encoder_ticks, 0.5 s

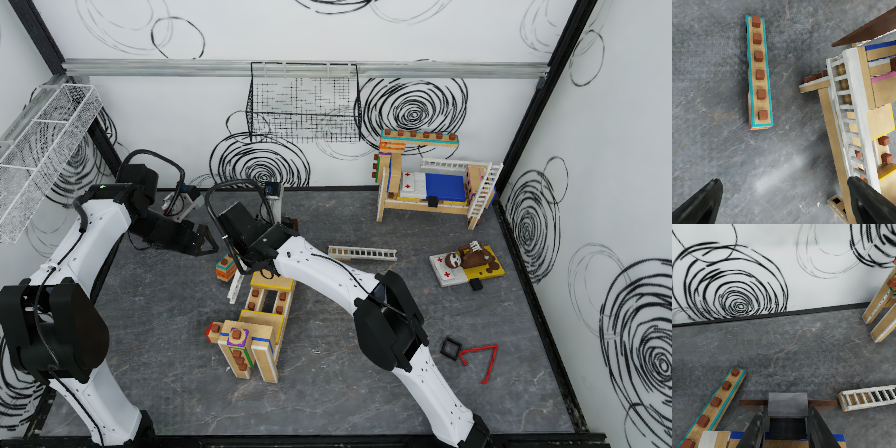R joints 51 133 122 -38 49 40, 457 66 198, 86 -13 -49, -15 -99 0, 26. L joints 2 104 94 -66 26 19, 396 248 183, 25 -43 -87, -39 -86 32, 89. Camera -131 -49 897, 64 -2 -77, -1 -100 1
2633,3557,3442,1618,2600,2507,26,2074,3235,3122,1303,2339,2259,89

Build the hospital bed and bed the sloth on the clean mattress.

2648,3538,3391,1646,2626,2517,0,2074,3235,3123,1303,2339,2259,89
